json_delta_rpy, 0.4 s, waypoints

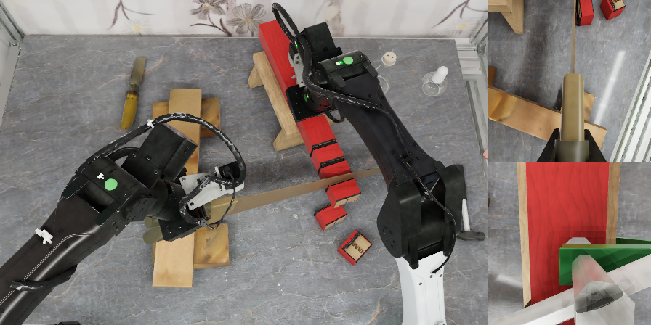R 487 -117 124, 31 11 -94, 33 -94 0, 50. L 234 79 211, 14 -40 -90, -94 -34 0, 24. Camera -1 -1 958, 40 1 -92, 1 -100 -1

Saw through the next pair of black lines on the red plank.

{"right": {"position": {"x": 0.1, "y": -0.2, "z": -7.0}, "rotation": {"roll": -0.2, "pitch": 0.6, "yaw": -0.1}, "grip": 0.09}, "left": {"position": {"x": 24.7, "y": -52.6, "z": -16.3}, "rotation": {"roll": -1.8, "pitch": 0.2, "yaw": 3.4}, "grip": 0.00}}
